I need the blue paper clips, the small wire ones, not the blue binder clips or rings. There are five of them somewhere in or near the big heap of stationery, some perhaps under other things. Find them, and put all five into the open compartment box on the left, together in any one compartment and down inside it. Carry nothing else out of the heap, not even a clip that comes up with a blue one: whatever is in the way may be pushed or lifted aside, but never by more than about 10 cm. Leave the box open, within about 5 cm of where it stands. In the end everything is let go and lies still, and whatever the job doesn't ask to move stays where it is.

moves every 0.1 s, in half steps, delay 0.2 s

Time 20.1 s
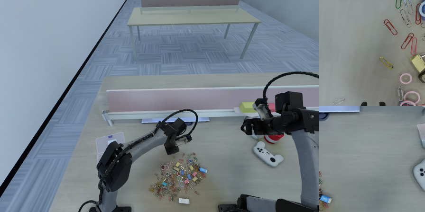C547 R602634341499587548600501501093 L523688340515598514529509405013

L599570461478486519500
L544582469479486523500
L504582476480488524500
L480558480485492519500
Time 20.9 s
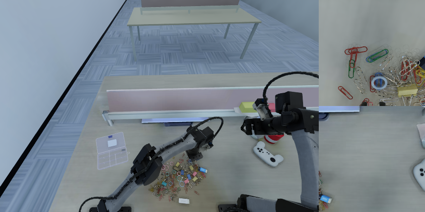C547 R602634341499587548600501500093 L543698334507600505533502406013

L497522497496496505500
L497522497496496505500
L497522497496496505500
L497522497496498505500
L497522497496498505500
L497522497496498505500
L497522497496498505500
L497522497496498505500
L500532496495500506518
L501540494494502508518
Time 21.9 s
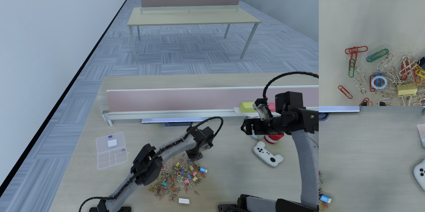C547 R602634341499587548600501500093 L543698334507600505534502406013

L501542494493504510509
L501536494494504508500
L501528494495504506500
L501526494495506506500
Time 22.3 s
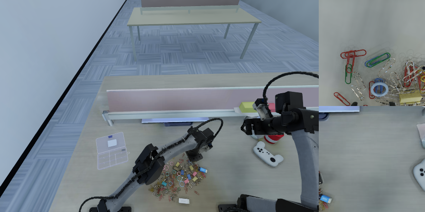C547 R602634341499587548600501500093 L543702334503600503534501406030

L501528494495506506500
L501528494495506506500
L499522493496506505500
L499516493496506505500
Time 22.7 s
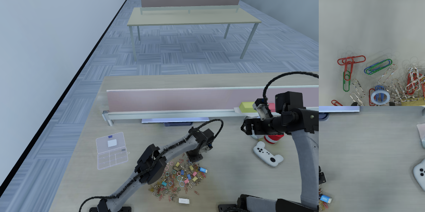C547 R602634341499587548600501500093 L544704334502600502533501406030

L501512494497504503500
L501512494
L499514493
L499514493
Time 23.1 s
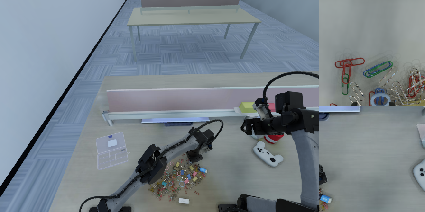C547 R602634341499587548600501500093 L544705334501600501532501405030

L499514493
L499514493
L499514493
L499514493
L499514493
L499514493
L499514493
L499512493
L501510494
L501508494
L501508494
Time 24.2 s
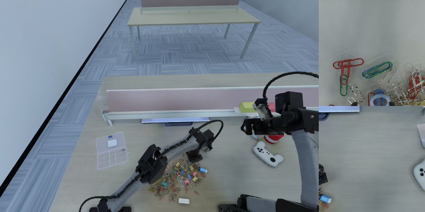C547 R602634341499587548600501500093 L543706334501600501532500405030

L501508494
L501508494
L501510494
L501508494
L501508494
L501508494
L501510494
L501508494
L500508496
L500508496
L500508496
L500508496
L500508496
L500508496
L500506496
L500504496
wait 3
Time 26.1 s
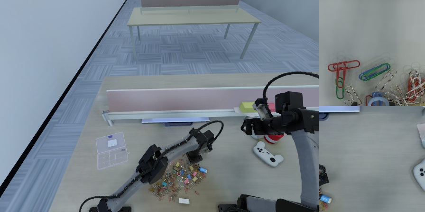C547 R602634341499587548600501500093 L543707333500600500531500405030

hold
L500500496
L501500492
L501500492
L501500494
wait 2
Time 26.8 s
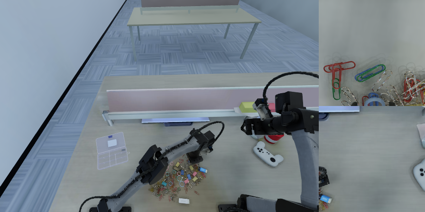C547 R602634341499587548600501500093 L544707332500600500530500405030

hold
L496506500
L494512499498498504500
L497510501
L501506503
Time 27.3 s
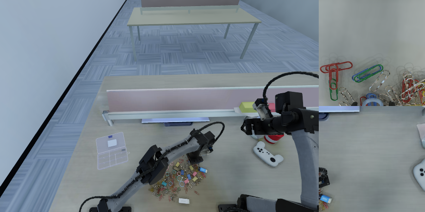C547 R602634341499587548600501500093 L544707332500600499530499405030

L501504503
L501504503
L501504503
L501504503
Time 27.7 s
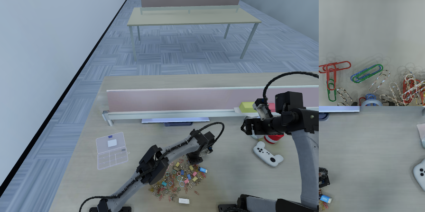C547 R602634341499587548600501500093 L543708332499600499530499405030

L501504503
L501504503
L501504503
L501504503
L501504503
L501504503
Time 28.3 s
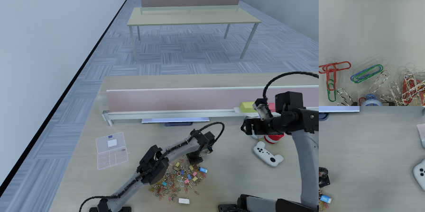C547 R602634341499587548600501500093 L543708332499600499530499405030

L501504503
L501504503
L499504502
L499504502
L499504502
L499504502501500498483
L499504502501500498483
L499504502502500501491
L497502503502500501495
